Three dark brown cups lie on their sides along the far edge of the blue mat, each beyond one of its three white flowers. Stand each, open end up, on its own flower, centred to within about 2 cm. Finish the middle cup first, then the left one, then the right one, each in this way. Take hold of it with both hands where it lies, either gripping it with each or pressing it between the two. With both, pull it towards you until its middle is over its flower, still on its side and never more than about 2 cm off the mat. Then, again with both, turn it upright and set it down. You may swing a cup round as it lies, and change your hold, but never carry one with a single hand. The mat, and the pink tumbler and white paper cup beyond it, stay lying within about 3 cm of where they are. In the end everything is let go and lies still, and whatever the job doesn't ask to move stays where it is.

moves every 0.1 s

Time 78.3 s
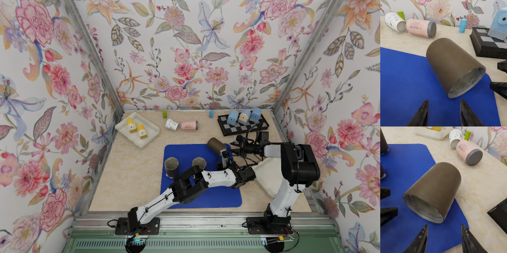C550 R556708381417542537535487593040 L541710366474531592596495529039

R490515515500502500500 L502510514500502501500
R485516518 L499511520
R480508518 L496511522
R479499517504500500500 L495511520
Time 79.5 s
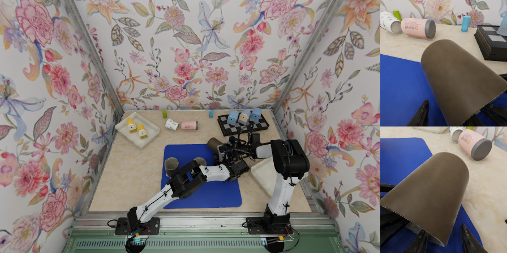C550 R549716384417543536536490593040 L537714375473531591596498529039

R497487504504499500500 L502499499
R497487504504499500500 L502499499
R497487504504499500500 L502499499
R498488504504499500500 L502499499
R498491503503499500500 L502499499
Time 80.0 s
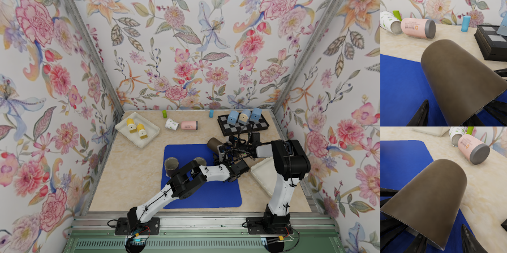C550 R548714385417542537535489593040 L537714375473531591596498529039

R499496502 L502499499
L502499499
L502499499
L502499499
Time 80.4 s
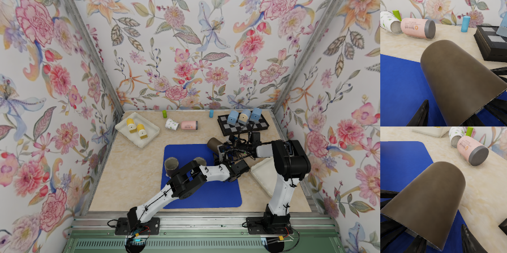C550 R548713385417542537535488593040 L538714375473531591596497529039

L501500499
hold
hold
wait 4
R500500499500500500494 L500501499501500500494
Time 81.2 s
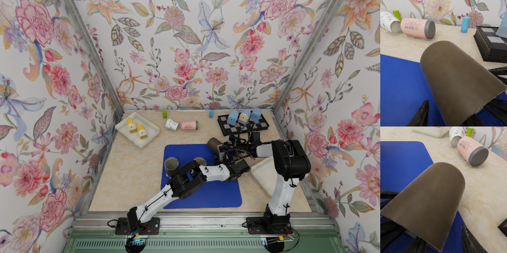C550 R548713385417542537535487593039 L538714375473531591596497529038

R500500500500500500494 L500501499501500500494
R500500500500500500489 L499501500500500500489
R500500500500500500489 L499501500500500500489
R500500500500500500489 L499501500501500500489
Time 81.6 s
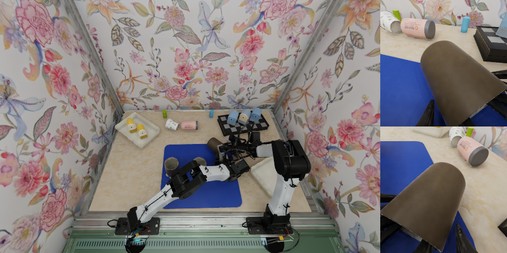C550 R548713385417542537535487593024 L538714375473531591596497529023

R500500500500500500489 L500501499501500500489
R500500500500501500489 L499501500501500500489
R501501500500501500489 L500500500501500500489
R501502500501500499494 L500500500501500500494
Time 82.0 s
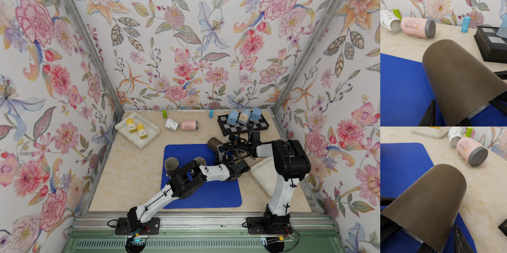C550 R548713385417542537535489593021 L538714376473531591595496529021

R501502499502500499494 L499500500500500501494
R501502499502500499494 L499500499500500501494
R501502499502500499504 L500500500500500501504
R501502499
R501502499
R501502499
R501502499
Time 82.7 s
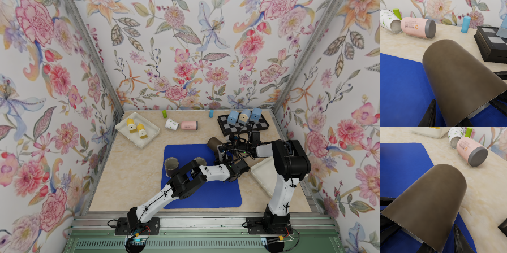C550 R548713385417542537536489593021 L538714376473531591595495529021

R501502499
hold
hold
hold
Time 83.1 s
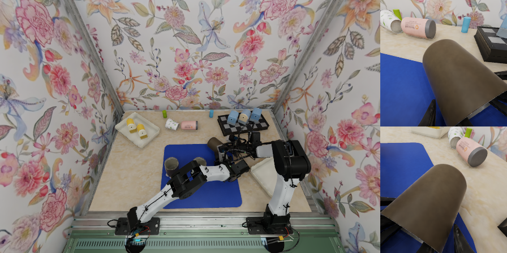C550 R548713385417541537536488593021 L538714376473530591595495530021

hold
hold
R504498490501505500500 L503499490500503499500
R508495481502510501500 L506498480501506498500
R511494467501514502500 L507497467500510499500
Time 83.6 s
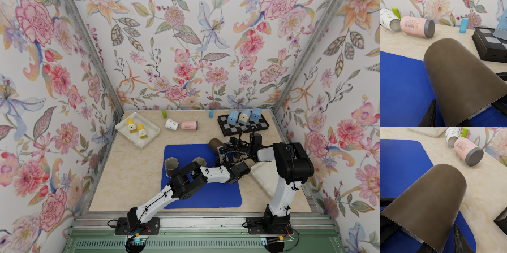C550 R550712383420541543539483590021 L539714374475529592596493528020

R511494458498515504500 L507495459499514500500
R512497454495515505500 L507496457498515500500
R512500453493515504500 L507497457497515501500
R511503456489514503500 L506497459494514499500
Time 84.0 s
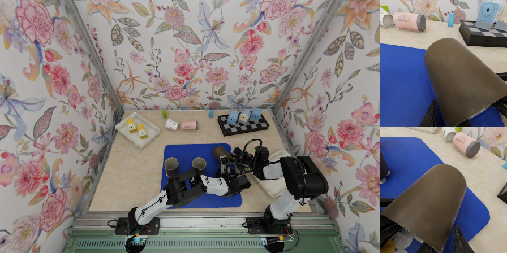C550 R555712365429543556554482582021 L542715358490530595599491513020

R510506457484513501500 L505497462491513498500
R509506462482511501500 L503495466490511497500
R508506464480510500500 L503494469489510497500
R506505466482509501500 L501494472490509497500
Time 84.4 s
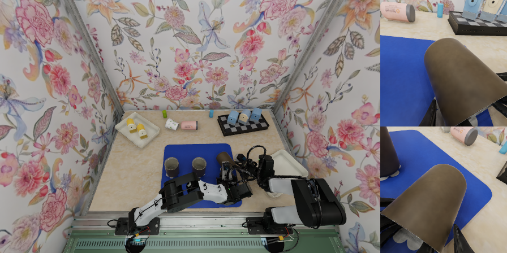C550 R558711354437549560562486577021 L545713348502538593599488502020

R505505467483509501500 L501494471490509498500
R503504473487507503500 L500494475493508500500
R501502479491506504500 L500494479496508501500
R498501489494503504500 L498495487498505501500
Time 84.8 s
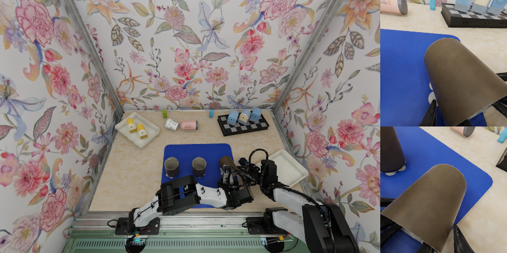C550 R560710347442553561567489573020 L547713342509542590599487496020

R496499495495501504500 L496495492498504502500
R498498499489503502500 L496496494492504500500
R501496499483506501500 L495496492487506498500
R501494496474509498500 L496492490479509496500
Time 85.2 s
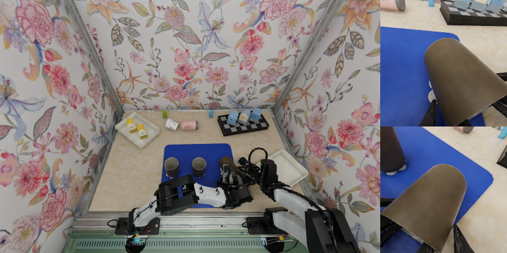C550 R560710347443556560568490573020 L547712341510545589599486496020

R502493493469511497500 L497490487474511495500
R502491491465513496500 L500483485471514494500
R502489489463514495500 L503477483469517493500
R500487489461515495500 L502475483466519493500
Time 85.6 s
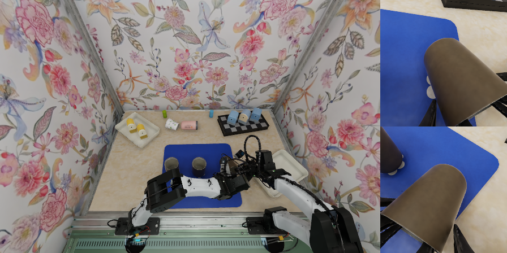C550 R560706346453576545573505568020 L546708341522567571597475493020

R499486488459515494500 L502474482464520493500
R499486487458516495500 L502477481463521493500
R498487486457516495500 L501480481461522494500
R497487485456516496500 L500484481460522495500
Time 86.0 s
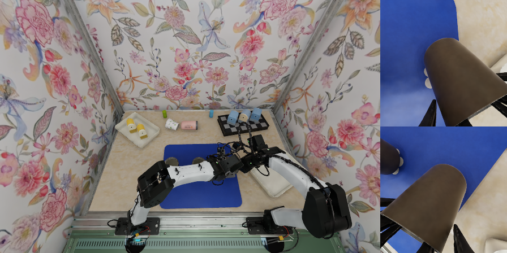C550 R559702346462590522580520557020 L545703342532583545594467494020

R496484485456516497500 L498486483460521496500
R497486486458515498500 L498488486463519496500
R498488485460515498500 L498489488464518495500
R498490485464513500500 L498491489469516495500
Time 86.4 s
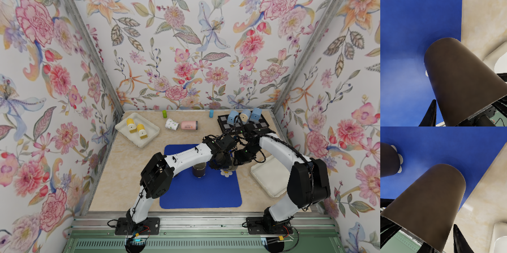C550 R558698348468594491587533537020 L543699345538592506593462498019

R497489487469512501500 L499491491474514495500
R497490488473511502500 L499492492478511495500
R497490489476510502500 L499492493481510495500
R497492490478510502500 L499494494483508495500
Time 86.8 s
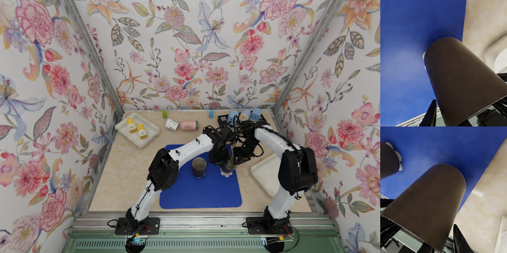C550 R558698348468591475589538525020 L543699346538591485592461500019

R497492491480509502500 L499495496485507495500
R498493492481509502500 L499496496487506495500
R498493492483508502500 L499496497488505495500
R498492492484508502500 L499496498489505496500
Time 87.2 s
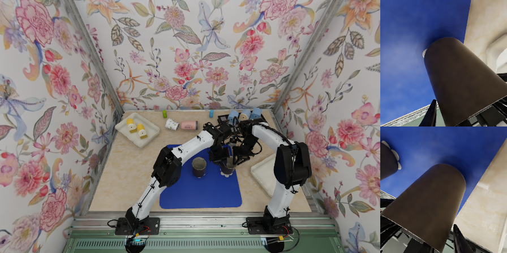C550 R557699348467588466590540518020 L543700346538589474592461501019

R498492492484508502500 L500495499490505495500
R498491493486507502500 L500495500491504495500
R497492493487506502500 L499495499492503495500
R497494491487506502500 L501496501494503495500
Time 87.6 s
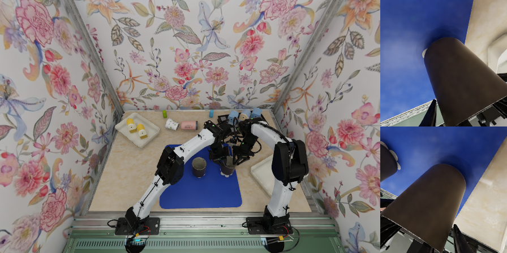C550 R557700348467586462590541514020 L543700346537588469592462501019

R497497490488505502500 L502498502495502494500
R498500490489505502500 L501496503497502493500
R498502490490504502500 L500493503500501493500
R498503490490504502500 L500495503500501493500
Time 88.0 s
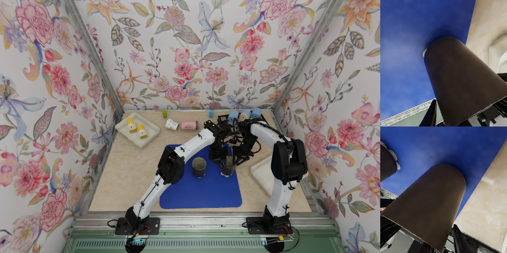C550 R557701348466586461590542513020 L543701346537587467592462502019

R498505490490504502500 L499497502500501494500
R498506490490504502500 L499499502500501495500
R498508489490504502500 L499500501499501496500
R498505490491504502500 L498500501499501496500
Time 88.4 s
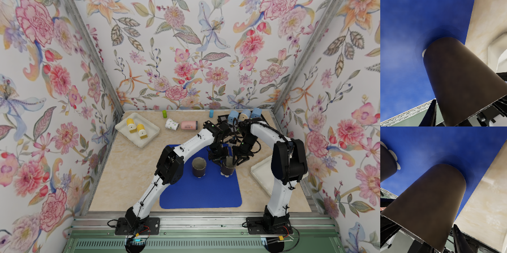C550 R557701348466586461590542513020 L543701346538586467592460502019

R498503491492504502500 L498500501499501496500
R498502492493504502520 L498500501499501496520
R498501494493504502520 L498500501499501497520
R501488493495504500513 L498485502502501497512
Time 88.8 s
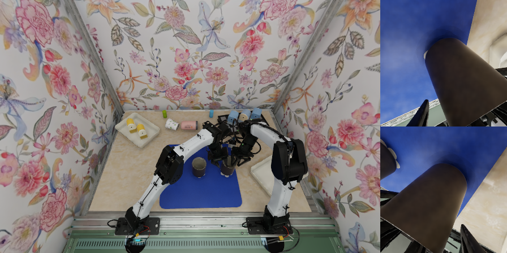C550 R557702347465585461589543515038 L542702347538586467591460501038

R504473494497505499500 L500470503506501497500
R510462495505506498500 L495459506515500496500
R516452496514506498500 L488453508523500497500
R515452498516507498500 L483454504522499497500
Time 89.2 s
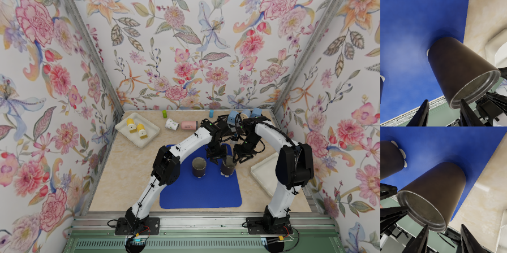C550 R559693349465589472588542522039 L539695348538589476592460496039

R512460499513508499500 L487452504520500495500
R507480498504507499500 L496466504514500495500
R504493498498507499500 L500483503509500497500
R503497498495507499500 L501495502505500498500
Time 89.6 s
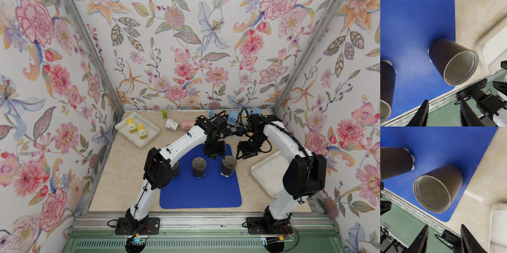C550 R561686349464592483588540527039 L537686349540591487591459491039

R503497497495507499500 L502496500503500498500
R503497496495507499500 L502493500503500497500
R503497496495507499500 L503491500503500497500
R503497496494508499500 L503491500503500497500
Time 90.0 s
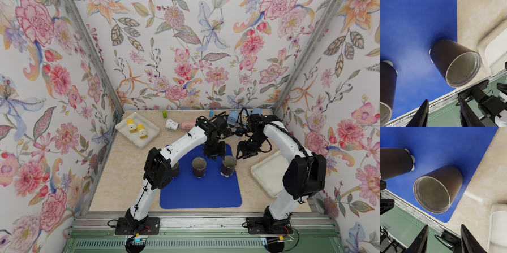C550 R561686350464592484588539527039 L536687349539591487591460491039

R503497495494508499500 L502491500503500497500
R503497495494508499500 L503491500503500497500
R503497495494508499500 L503491500503500497500
R503497495494508499500 L503491500503500497500
R503497495494508499500 L503491500502500496500
R502497495494507499500 L503491499502500496500
R501497495495506499500 L502491499502500497500
R499497497497504500500 L502491499502500497500
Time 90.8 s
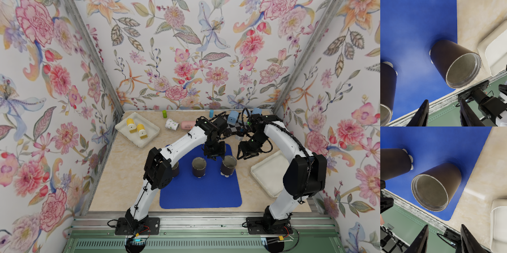C550 R562686349464592483589539522039 L537687349539591488591460491039

R499498498498503500500 L502490499502500497500
R499498499 L502490499502500497500
R499498499 L502490499502500497500
R499498499 L502490499502500497500
R499497499 L502490499502500497500
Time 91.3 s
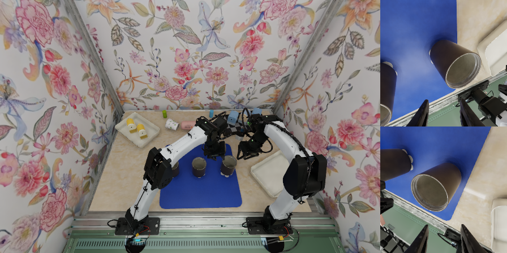C550 R562686349464592482589539521039 L537687349540591488591459491039

R499498499 L502491499502500497500
R499498499 L501492499
R499498499 L500496499
R499498499
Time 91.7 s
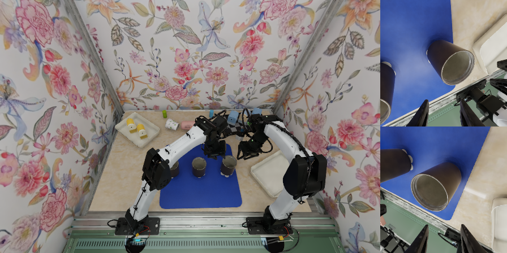C550 R562686349464592482590539521039 L537684349542590490590457490039

R499498499
R499498499
R499498499
R499498500
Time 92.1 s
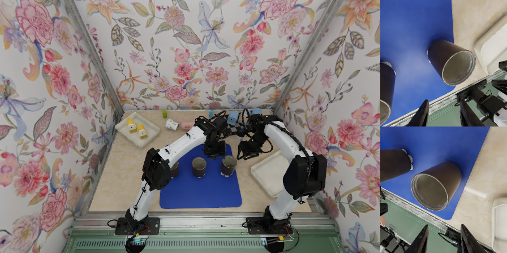C550 R562686348464591482590539520039 L537685349541590490590458490039

R499498500
R499498500
R499498501
R499498501
R499498501
R499498501
R499498501
R501494510505501498500 L486498504503504502500
R503490518510502495500 L471497509507508503500
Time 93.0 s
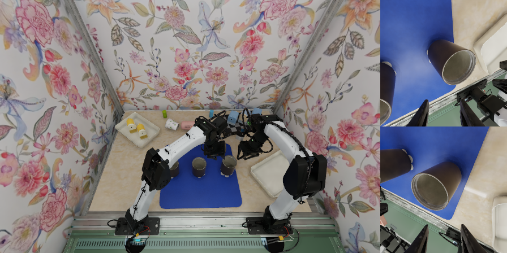C550 R562685349464592483590539519039 L536685348541590489590458488039

R511487527519505489500 L449492519517515507500
R518487533526506484500 L431487530527520510500
R522480537534507480500 L420482537536525516500
R521475539539507478500 L416480539541528520500
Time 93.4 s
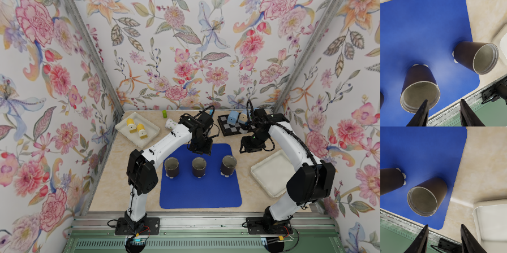C550 R566680355474596502594525521039 L519681353535594501589467470039

R517478534534506480500 L423482536537525522500
R514482531528504483500 L429485534532521522500
R510489528518502488500 L446492528520513516500
R507495525511500492500 L459498522511507511500
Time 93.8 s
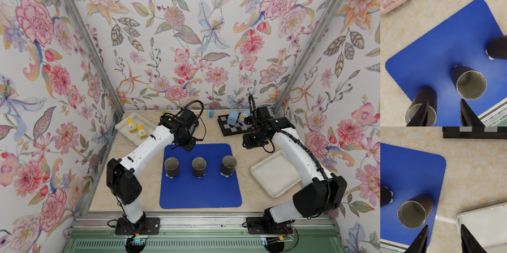C550 R569673362489595530597504522039 L496674361522594526584495446039

R504499516506500495500 L478501516505503506500
R502501510504499497500 L489503510502501503500
R501502508503499498500 L498502506
R501504507503499498500 L500501505
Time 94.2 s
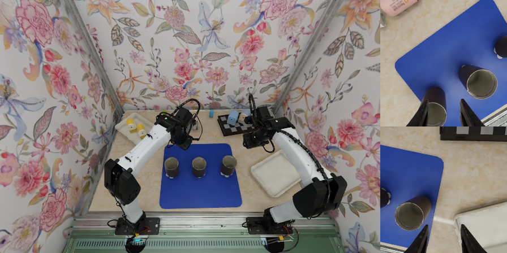C550 R570673362490595531598503522039 L493674363520594527583498445039

R501504507503499498500 L500501505
R501504507503499498500 L499501505
R501503507503499498500 L499501506
R501503508503499498500 L499501506
R501502507502499498500 L499501506
R501502506502500498500 L499501506
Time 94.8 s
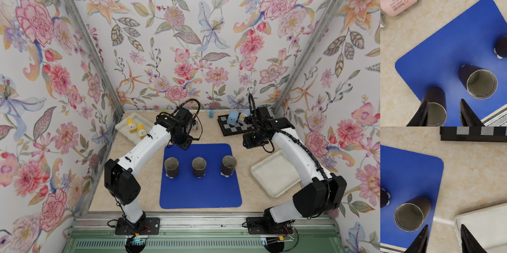C550 R570673363490594532597503522039 L493674363520594527583498445039

R501502506502500498500 L499501505
R501502506502500498500 L499501505
R501502506502500498500 L500501505
R501502506502500498500 L500501505
R501502505 L500501504
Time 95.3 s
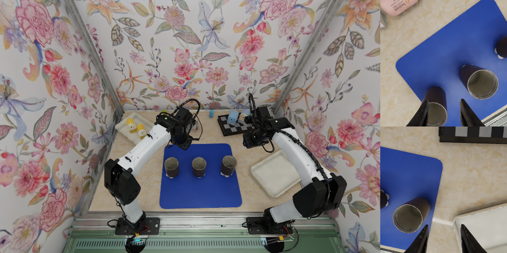C550 R570673363491594533597502522039 L492674363520594527584498445039

R500503503 L500501504
R499503502 L500501504
R499503501 L500501504
R499502500 L500501504
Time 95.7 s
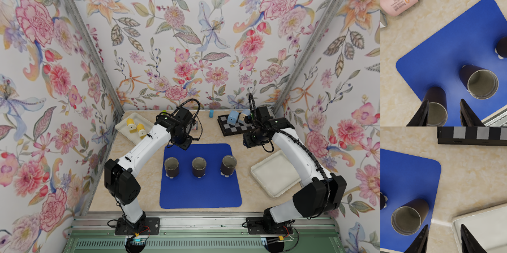C550 R571673364492594534598500522039 L492674363519594527584499445039

R498502500 L501501504
R498502500 L501501504
R498502500 L501502503
R498502500 L501503502
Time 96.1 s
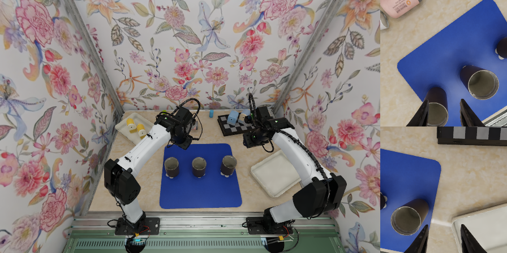C550 R571673364492594534598500522039 L492673363519594528583499445039

R498502500 L501503502
R499502500 L501503502
L501503502
L501503502
L501503502
L501503502
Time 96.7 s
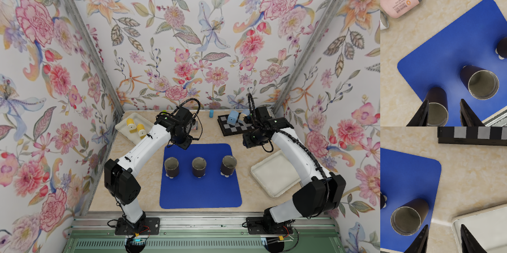C550 R570674364492594533597500522039 L492673363519594528583499445039

L501503502
L501502501
hold
hold
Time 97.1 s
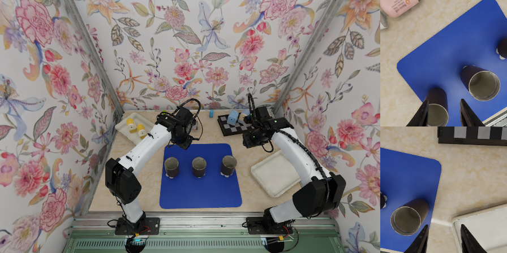C550 R570674364492594533597500522039 L492674364519594528583500445039

hold
hold
hold
hold
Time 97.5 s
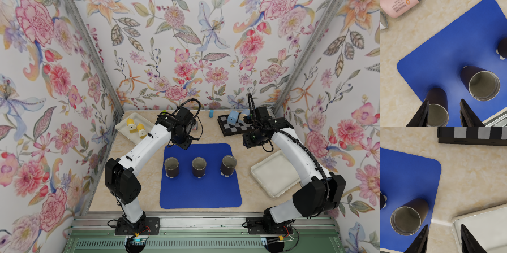C550 R570674364492594533597500522039 L492674364519594528583500445039

hold
